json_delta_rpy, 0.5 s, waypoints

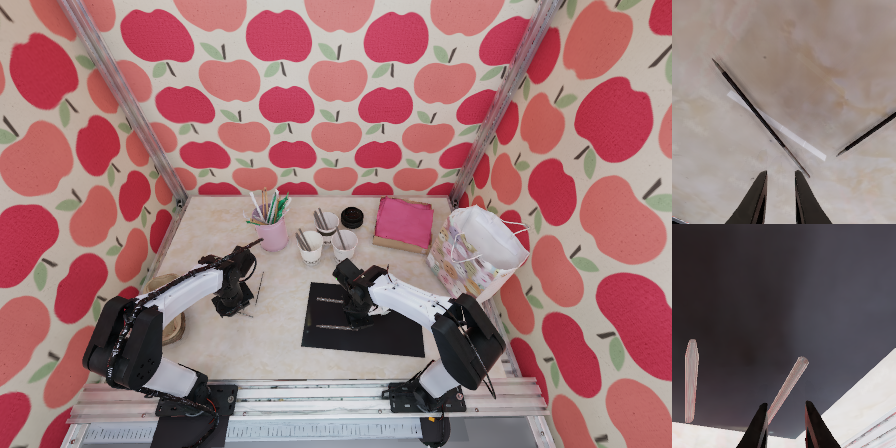R 190 -110 46, -5 16 -99, -97 -25 1, 25. L 232 234 40, 0 6 -100, 61 -79 -5, 19. Camera -114 -48 890, 63 -2 -78, -1 -100 1

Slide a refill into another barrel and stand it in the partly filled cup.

{"right": {"position": {"x": -0.1, "y": -0.1, "z": 0.0}, "grip": 0.27}, "left": {"position": {"x": 1.1, "y": 2.2, "z": 2.4}, "rotation": {"roll": 0.0, "pitch": -4.9, "yaw": 32.3}}}
